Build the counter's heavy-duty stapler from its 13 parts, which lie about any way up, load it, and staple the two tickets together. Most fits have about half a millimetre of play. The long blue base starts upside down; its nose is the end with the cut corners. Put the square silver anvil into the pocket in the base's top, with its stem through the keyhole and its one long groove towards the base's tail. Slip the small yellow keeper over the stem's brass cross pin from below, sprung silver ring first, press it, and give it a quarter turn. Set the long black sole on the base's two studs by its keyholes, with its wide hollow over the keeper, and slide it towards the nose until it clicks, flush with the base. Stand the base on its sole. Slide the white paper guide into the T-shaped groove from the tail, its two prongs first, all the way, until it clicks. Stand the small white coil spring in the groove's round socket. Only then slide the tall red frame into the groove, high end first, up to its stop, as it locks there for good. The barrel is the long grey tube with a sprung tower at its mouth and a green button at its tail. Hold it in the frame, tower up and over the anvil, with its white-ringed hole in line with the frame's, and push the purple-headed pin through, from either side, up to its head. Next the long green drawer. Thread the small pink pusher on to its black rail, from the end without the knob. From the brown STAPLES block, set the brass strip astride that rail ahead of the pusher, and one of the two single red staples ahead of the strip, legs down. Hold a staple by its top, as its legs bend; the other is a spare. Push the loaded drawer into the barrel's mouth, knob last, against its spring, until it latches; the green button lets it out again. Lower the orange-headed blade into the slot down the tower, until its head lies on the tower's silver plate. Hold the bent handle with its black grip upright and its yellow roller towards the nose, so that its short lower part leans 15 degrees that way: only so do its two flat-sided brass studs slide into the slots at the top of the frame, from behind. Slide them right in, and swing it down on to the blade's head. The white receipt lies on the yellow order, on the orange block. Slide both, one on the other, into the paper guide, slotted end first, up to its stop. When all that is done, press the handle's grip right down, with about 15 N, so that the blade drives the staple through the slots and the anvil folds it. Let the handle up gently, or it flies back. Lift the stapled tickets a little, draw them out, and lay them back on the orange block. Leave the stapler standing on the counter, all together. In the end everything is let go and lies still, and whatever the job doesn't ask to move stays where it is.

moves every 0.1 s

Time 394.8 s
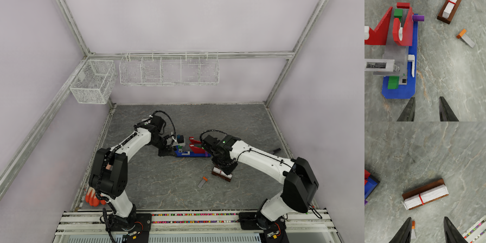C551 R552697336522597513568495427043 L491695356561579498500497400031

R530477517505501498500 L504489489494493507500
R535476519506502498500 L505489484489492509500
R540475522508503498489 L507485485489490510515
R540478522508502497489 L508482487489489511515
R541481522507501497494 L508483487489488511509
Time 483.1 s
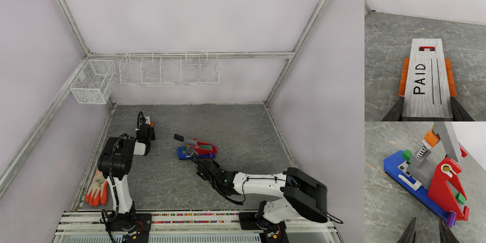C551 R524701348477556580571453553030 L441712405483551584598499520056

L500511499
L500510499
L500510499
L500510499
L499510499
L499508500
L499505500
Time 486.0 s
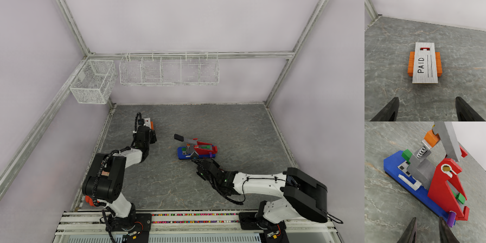C551 R524701348477556580571453553030 L444699392486552584598497519073

L501497493
L501496493
L501496493
L500495495
L499496497
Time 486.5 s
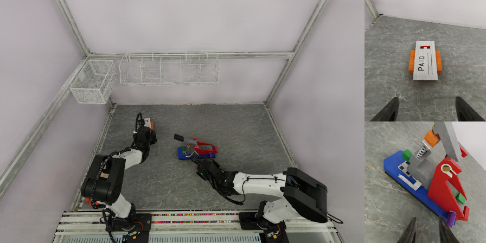C551 R524701348477556580571453553030 L444699390485553583598499519073

L499498499
hold
hold
hold
hold
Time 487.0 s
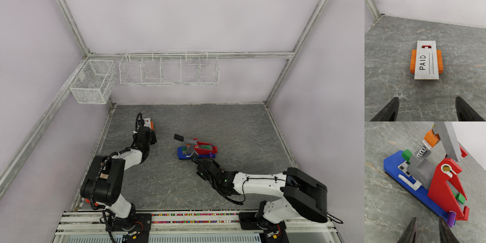C551 R524701348477556580571453553030 L444699390484553583598499520073

hold
hold
hold
hold
hold
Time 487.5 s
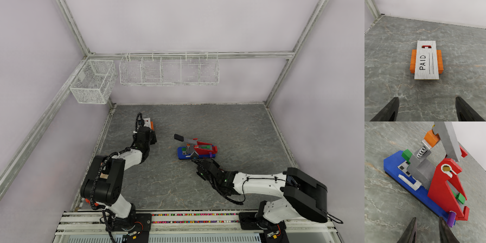C551 R524701348477556580571453553030 L444699390484553583598499520073

hold
hold
hold
hold
hold
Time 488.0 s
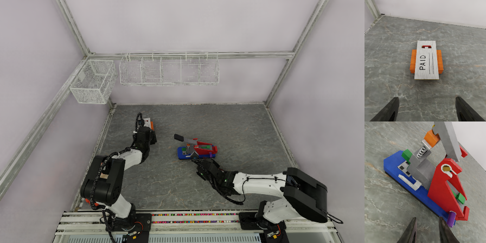C551 R524701348477556580571453553030 L444699390484553583598499520073

done
